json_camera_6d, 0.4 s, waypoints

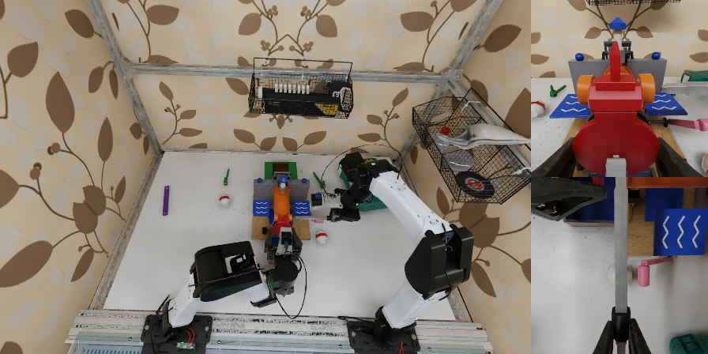R 223 132 827, -29 60 74, 2 -77 64, 14. L 56 182 848, 1 -76 65, 100 3 2, 71. Camera 879, 1 -64 -77
{"right": {"position": [0.223, 0.132, 0.827], "rotation": [-0.958, -0.195, -0.211, 0.017, -0.772, 0.635], "gripper": 0.014}, "left": {"position": [0.056, 0.182, 0.848], "rotation": [0.037, -0.649, -0.760, 0.999, 0.033, 0.020], "gripper": 0.071}}

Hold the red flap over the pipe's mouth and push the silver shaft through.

{"right": {"position": [0.224, 0.132, 0.828], "rotation": [-0.956, -0.199, -0.216, 0.016, -0.771, 0.636], "gripper": 0.000}, "left": {"position": [0.058, 0.172, 0.857], "rotation": [0.027, -0.644, -0.765, 1.000, 0.020, 0.018], "gripper": 0.030}}
